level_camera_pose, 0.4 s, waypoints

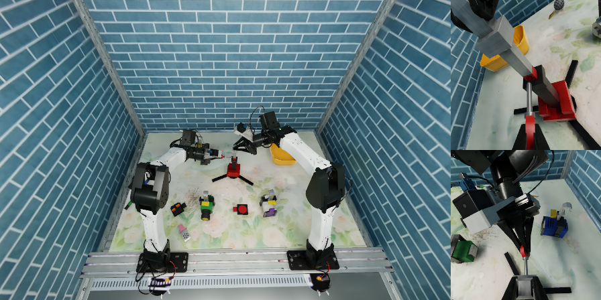R 55 645 551, -86 50 9, 10 -1 100, 15. L -21 731 559, 89 42 17, -7 50 -86, 8. Camera 877, 1 77 64, 100 -1 0
R514661388414550509510499600015 L495683390589542517493550414008

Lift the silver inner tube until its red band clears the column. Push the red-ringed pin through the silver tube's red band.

R514661388414550509510499600000 L497683390589542516492550414000
